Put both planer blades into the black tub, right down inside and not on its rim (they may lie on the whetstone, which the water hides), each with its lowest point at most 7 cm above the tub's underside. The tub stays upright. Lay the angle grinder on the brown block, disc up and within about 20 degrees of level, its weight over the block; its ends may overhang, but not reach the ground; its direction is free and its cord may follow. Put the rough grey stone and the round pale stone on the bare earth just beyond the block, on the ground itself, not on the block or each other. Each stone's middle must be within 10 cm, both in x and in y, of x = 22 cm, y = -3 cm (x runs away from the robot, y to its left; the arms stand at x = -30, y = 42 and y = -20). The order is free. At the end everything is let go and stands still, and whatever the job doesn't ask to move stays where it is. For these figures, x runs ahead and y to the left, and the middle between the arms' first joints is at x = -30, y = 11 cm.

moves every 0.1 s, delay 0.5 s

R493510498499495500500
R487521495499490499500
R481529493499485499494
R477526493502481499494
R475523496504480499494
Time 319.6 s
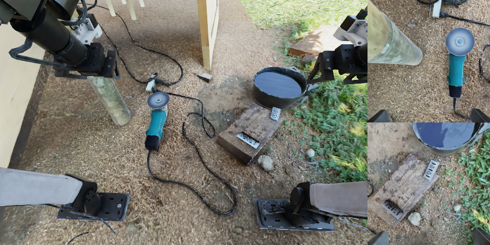C553 R598570336501591542600502495092 L444566343502588547600501494092

R474524498505479500500
R473525498504478500495
R474525498504478500500
R473525498504478500495
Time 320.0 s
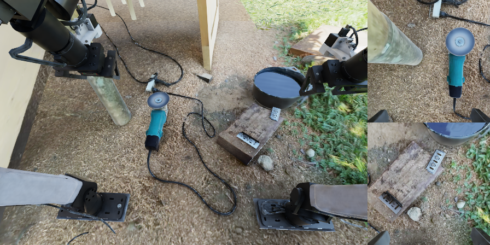C553 R595579333497593536600502503088 L444566343502588547600501494092

R473526498504479501500
R473526498504479501495
R473526498504479501500
R473526497504479501495
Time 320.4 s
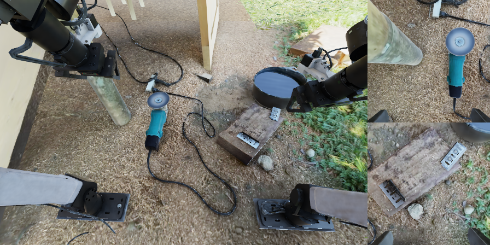C553 R589589330492594533598501520083 L444566343502588547600501494092

R473526497504479502500
R474524498504480502495
R476520499504482502500
R479515500504485502500
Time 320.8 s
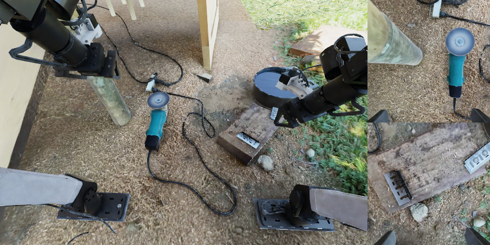C553 R581601327486595528591501541076 L444566343502588547600501494092

R485508501504489503500
R487507501503491503500
R487507500502492503500
R486508498501492503500
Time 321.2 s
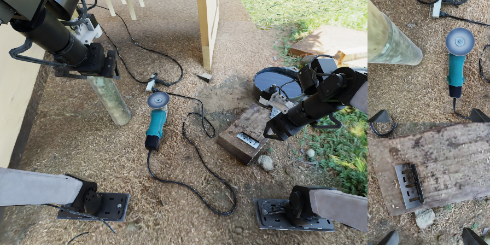C553 R574612325481595523581502558070 L444566343502588547600501494092

R487508498500492503500
R488507498500493503500
R489508498500493503500
R488508497500493503500
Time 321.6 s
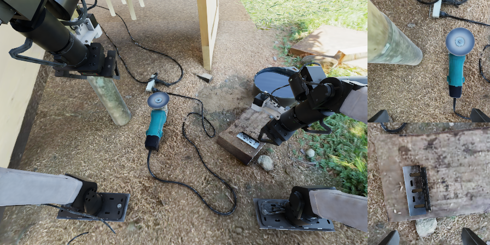C553 R571616325480595523576500565069 L444566343502588547600501494092

R489508497499494502500
R490505497499495503500
R492503498499496503500
R494501498499497503500
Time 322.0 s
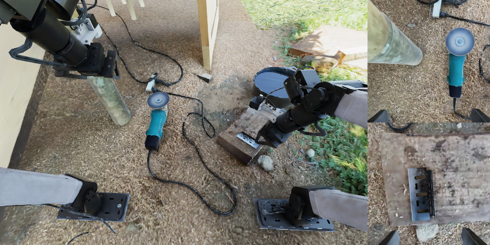C553 R569619325478595523571500570069 L444566343502588547600501494092

R494501497499498503500
R494501497499498503500
R494501497499498503500
R495501498
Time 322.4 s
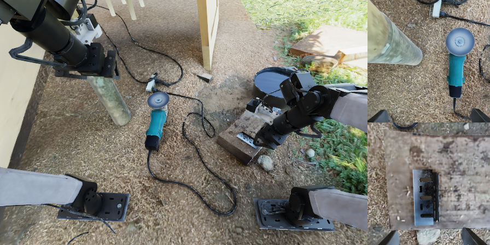C553 R568620324477595522569499573069 L444566343502588547600501494092

R496501498
R498501499
R499501499
hold
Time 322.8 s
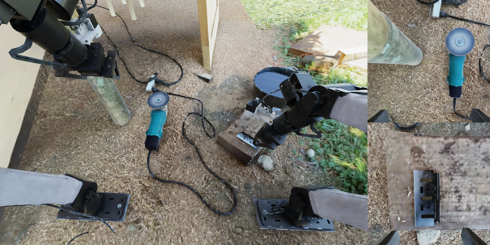C553 R567621324477595522568500573069 L444566343502588547600501494092

hold
hold
R498507506498500501500
R495515512496500503500
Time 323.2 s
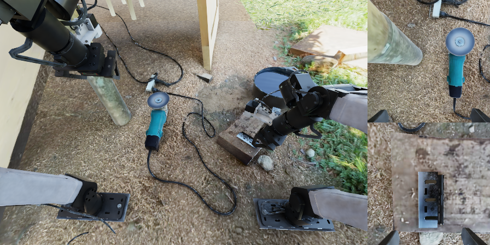C553 R566621324474594521567502574069 L444566343502588547600501494092

R493521513497500503500
R493520514
R494514511
R494510510
R495508508
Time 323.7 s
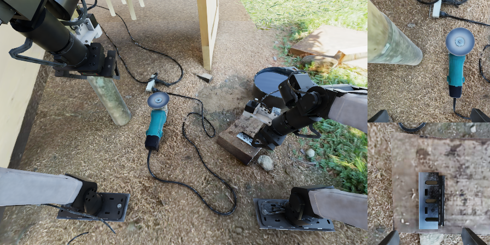C553 R566621324474594520567502574069 L444566343502588547600501494092

R496508507
R498505505500503501500
R499503504500503501500
R499503504500503501491
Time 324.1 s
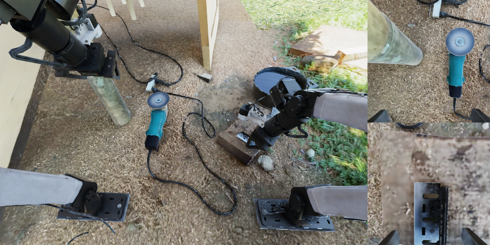C553 R564629326472595516565507575069 L444566343502588547600501494092

R499503504500503501491
R499503502499503501483
R499503500499503501483
R499503499498502501483
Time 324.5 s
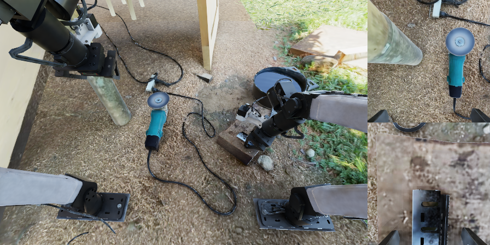C553 R563631327472594517565506576069 L444566343502588547600501494092

R499502496497501501483
R499502495497501501483
R499502494497500501483
R499502494497500501491
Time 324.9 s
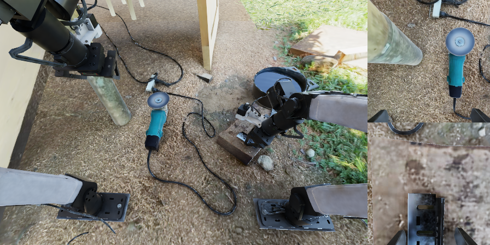C553 R563631329472594518565505576055 L444566343502588547600501494092

R499502494497500501491
R499494494497500501491
R499486494497500501490
R499475496
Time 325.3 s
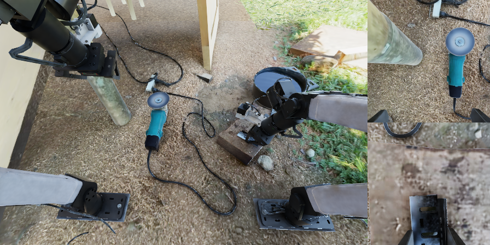C553 R563631330472594520567504575037 L444566343502588547600501494092

R499464497
R500455502
R501450504503501499490
R502460502504501499490
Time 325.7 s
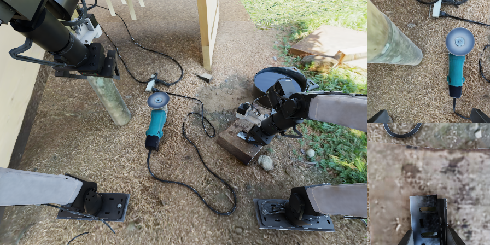C553 R563631330472594520567504575037 L444566343502588547600501494092

R502472500503500499490
R503482499503500499490
R503483502504500499490
R502483505505500499490
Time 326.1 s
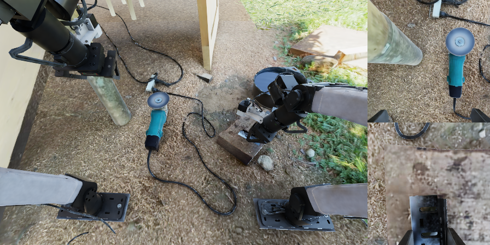C553 R562627328471594515566509574037 L444566343502588547600501494092

R502482506505500499490
R502484507505500499490
R502489505504500499490
R503496502
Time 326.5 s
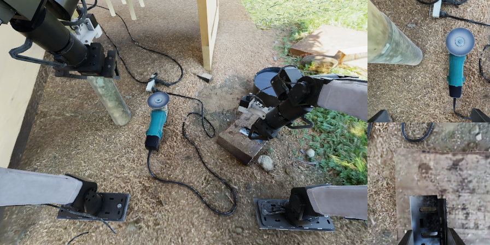C553 R562621327471595513566510574037 L444566343502588547600501494092

R503500500
R502500501
R502500502
R502500502
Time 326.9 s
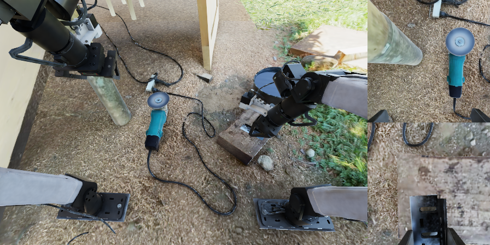C553 R562618328470594516566508574037 L444566343502588547600501494092

R502500502
R501500502
R501500502
hold
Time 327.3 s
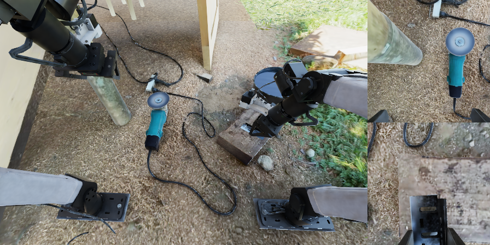C553 R562617328470594517566508574037 L444566343502588547600501494092

hold
hold
hold
R507497510
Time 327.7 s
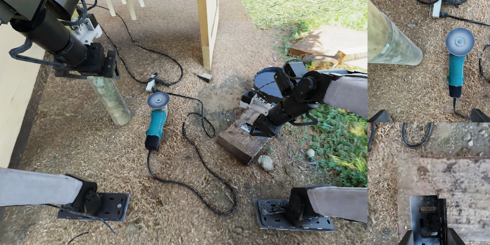C553 R562617329471594517567507574037 L444566343502588547600501494092

R514493520500501500490
R521492529500503500490
R524494531499504500490
R523498530498505500490
R523501530498507501490
R523504530498509501490
R524506531498511501490
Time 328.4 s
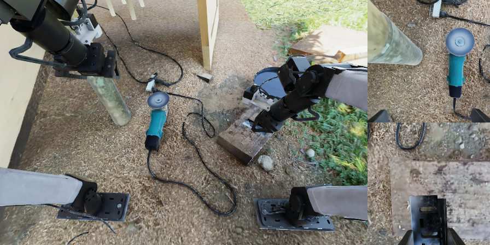C553 R565614333472594519568505573037 L444566343502588547600501494092

R524506533499512501490
R525506534499514501490
R527506535499515500490
R528506538500516500490
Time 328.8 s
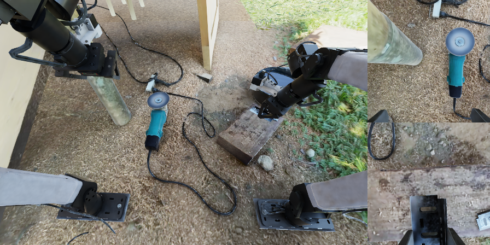C553 R573611345475594523574503568037 L444566343502588547600501494092

R528506539500516500490
R528507539501517500490
R528507539501517500490
R529507539501518500490
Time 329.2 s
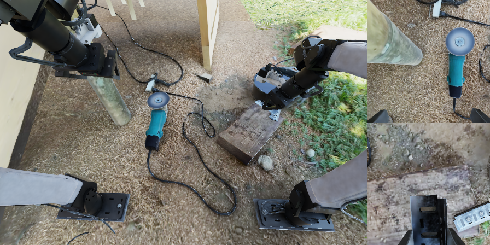C553 R581612355477594524580504560037 L444566343502588547600501494092

R530507540501518500490
R530508540501518500490
R530509538500518501490
R530510537499518501490
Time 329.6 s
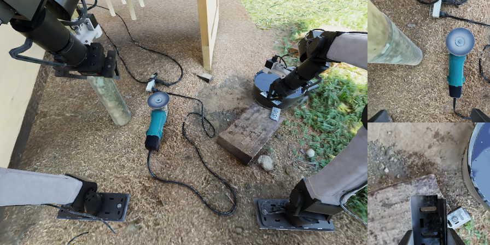C553 R588612365481594527587503550037 L444566343502588547600501494092

R530511535499518501490
R530514532498517501490
R529520529497516501490
R528526528496515501490
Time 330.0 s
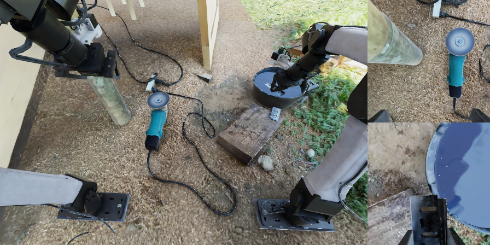C553 R597611379487594533594501535037 L444566343502588547600501494092

R524533523496513501490
R520535517496511502490
R516534512496508502490
R513525508497506501490
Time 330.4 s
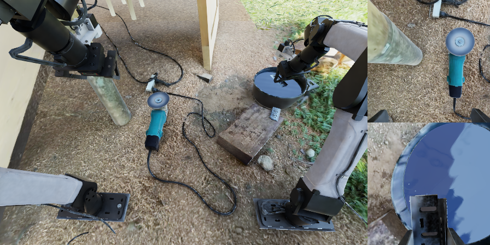C553 R606611392492592538598500521037 L444566343502588547600501494092

R511523507498505501490
R509522505498504501490
R509524506498504501490
R509524506498504501490
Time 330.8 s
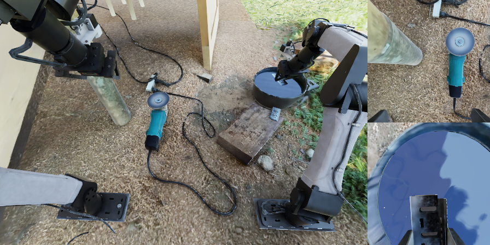C553 R612617400495593537599500512037 L444566343502588547600501494092

R509523506499504501490
R509521507499504500490
R509520508500504500490
R509521509500504500490
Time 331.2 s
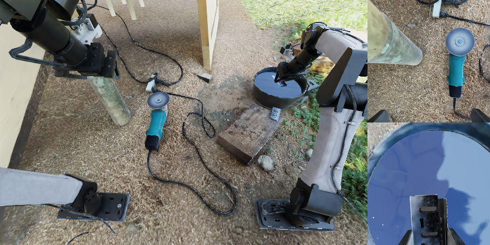C553 R614621402496593536599501510036 L444566343502588547600501494092

R508519507500503500490
R508516507501503500490
R508513506501503500490
R508512506501503500490
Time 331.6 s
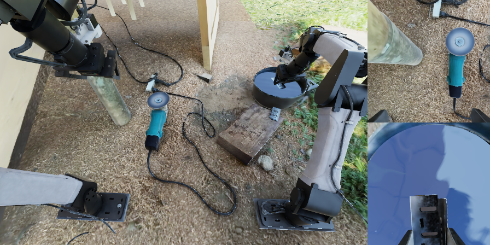C553 R615624403496594535600501510036 L444566343502588547600501494092

R507512506501503500490
R507512506501503500490
R506511505501503500490
R504508503
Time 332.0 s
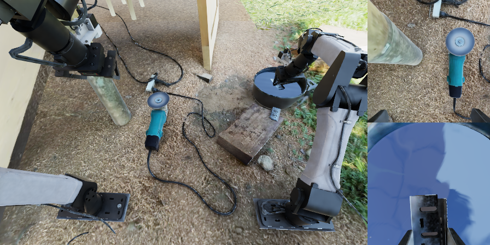C553 R615626403496594534600501509036 L444566343502588547600501494092

R502504502
R500503500
R499503498
R499503497
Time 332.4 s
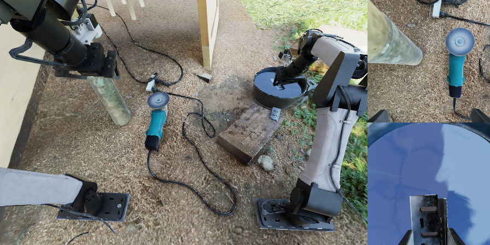C553 R616628404496594535600501508036 L444566343502588547600501494092

R499504497
R499504497
R499504497
R499504497
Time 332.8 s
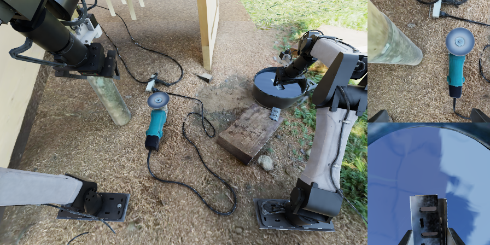C553 R617628405497593536600501506036 L444566343502588547600501494092

R499503498
R499501498
hold
hold
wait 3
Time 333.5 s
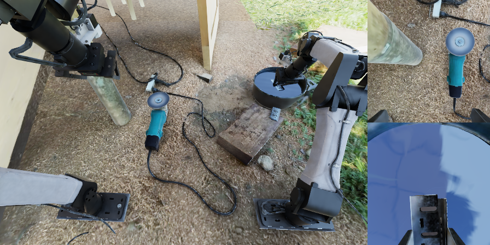C553 R617629405497593536600501506036 L444566343502588547600501494092

R500499500500500500517
R500499500500500500517
R500499500500500500512
hold
hold
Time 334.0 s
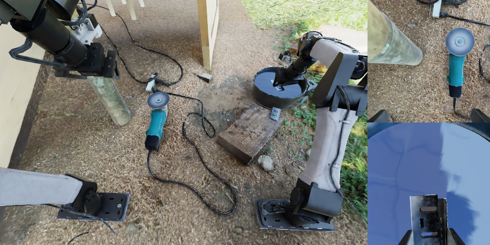C553 R617629405497593535600501506036 L444566343502588547600501494092

hold
R498486493
R496474487
R493465477500502500500
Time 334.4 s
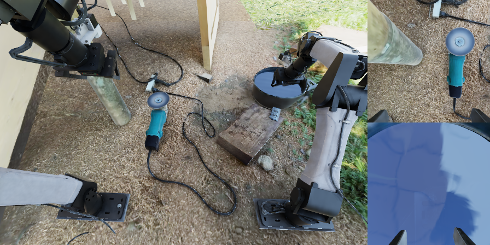C553 R617629405497593535600501506052 L444566343502588547600501494092

R490453469501504500500
R487451464502508499500
R485456462503511499500
R484472461502515499505
R482483464503517499505
R480489468504518498505
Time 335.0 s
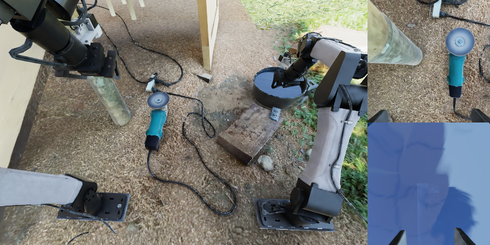C553 R616629400496594533600502506052 L444566343502588547600501494092

R481489470505518498500
R483487471506519498500
R485487471507520497500
R486488473507519497505
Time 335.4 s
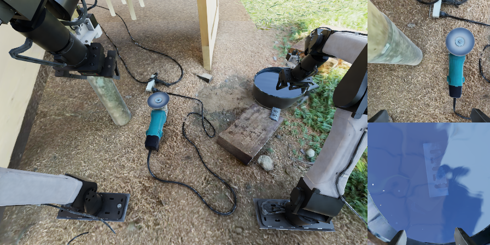C553 R612620386499595530600503495055 L444566343502588547600501494092

R487489477506518498505
R490489482506515498500
R495489490506511498500
R496490491505509498500
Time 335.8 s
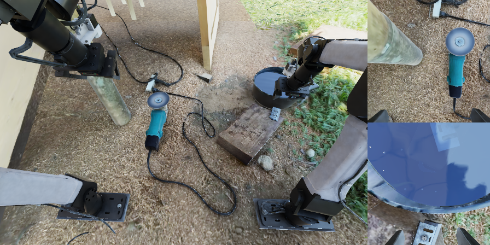C553 R605622372504596527598502478058 L444566343502588547600501494092

R496489493505508498500
R494490491504507498500
R494490492504506498500
R495490493505505498500
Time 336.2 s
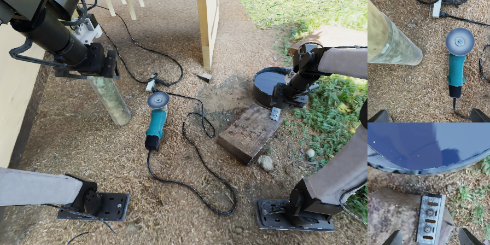C553 R601623363510596526593501464063 L444566343502588547600501494092

R496490493504505498500
R496490493504505498500
R495490494504505498500
R496490495504503498500
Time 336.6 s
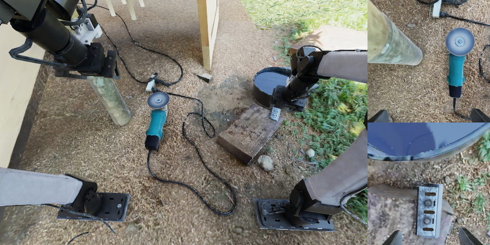C553 R600623360512596525590500457063 L444566343502588547600501494092

R497490498504502498500
R499490500504501498500
R499490500504501498500
R499490500504501498500
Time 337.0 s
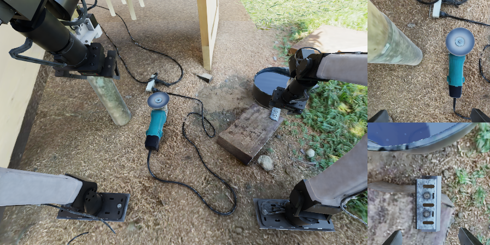C553 R599623357513596525588500453063 L444566343502588547600501494092

R499490500504500498500
R499491501503500499500
R500495501
hold
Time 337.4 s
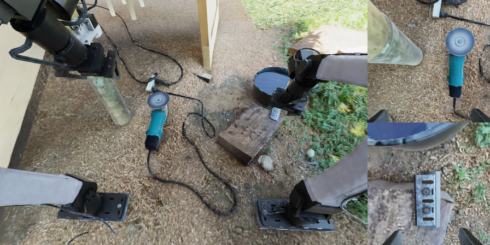C553 R598623356514596525587500451063 L444566343502588547600501494092

hold
hold
R499511504499499497500
R498521507498498495500
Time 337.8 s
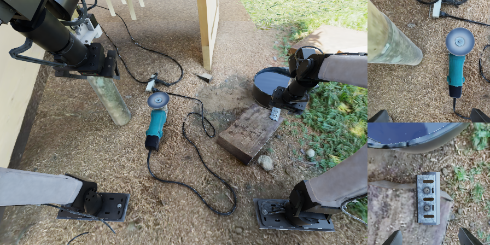C553 R598621356515595528587500451063 L444566343502588547600501494092

R500529508497499495500
R504536508496499497500
R506532506496500498500
R506525505
R506519504
R505518503
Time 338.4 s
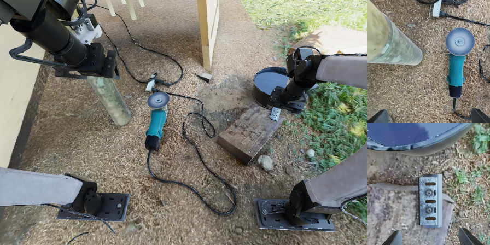C553 R597621357517594529588499452063 L444566343502588547600501494092

R504517501
R503516499497499500500
R504514498496499500491
R503513497496499500491
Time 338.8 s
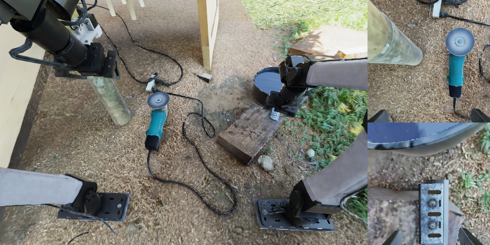C553 R597629360519594528588496452063 L444566343502588547600501494092

R503512497496499500483
R503512497496499500483
R503510497497500500483
R503506498498500500483
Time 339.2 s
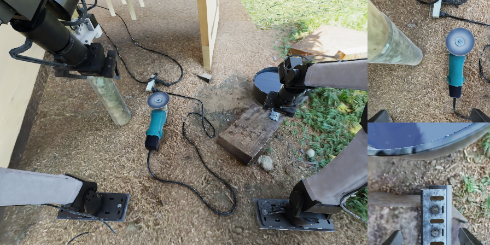C553 R598630361520594529588496452061 L444566343502588547600501494092

R502504498498499500483
R500504498499499500483
R500504498498500501483
R500504498499500501491
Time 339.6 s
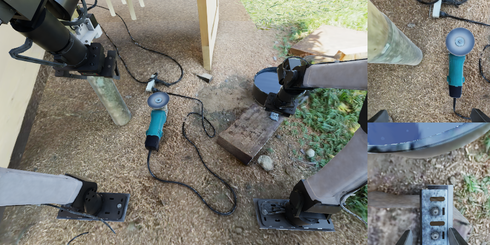C553 R598632361519594528588496452041 L444566343502588547600501494092

R500504498499500501491
R500494498499500501491
R500485498
R500472498
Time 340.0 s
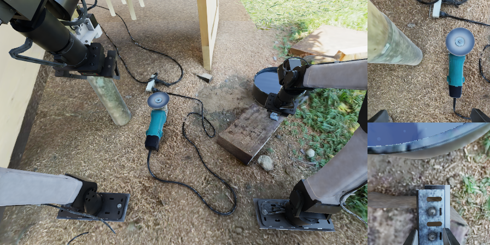C553 R598632361520594527588495453028 L444566343502588547600501494092

R500459499
R499448502
R497441504
R497450503504499500490
R496460500504499500490
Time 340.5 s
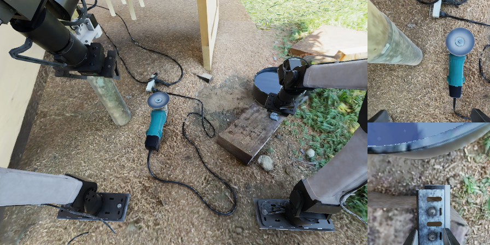C553 R598632361520594527588495453028 L444566343502588547600501494092

R496469498504500500490
R496470500505500500490
R496470503506500500490
R497469505507500500490
